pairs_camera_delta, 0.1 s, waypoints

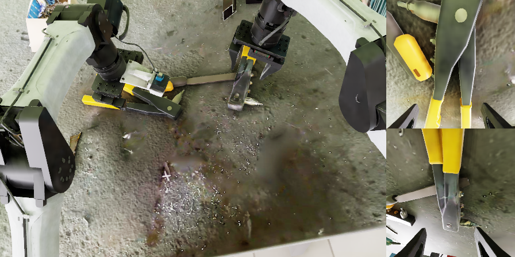R 118 -125 787, -20 56 81, 93 37 -2, 62. L -144 -84 832, 17 37 91, -31 90 -31, 80. Camera 718, -14 -46 -88

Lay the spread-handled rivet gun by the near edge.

R: rotation rx=-0.2 ry=+0.0 rz=-0.4 grip=-1 | L: position x=+2 y=+7 z=+16 rotation rx=-0.9 ry=-0.2 rz=-0.2 grip=+1
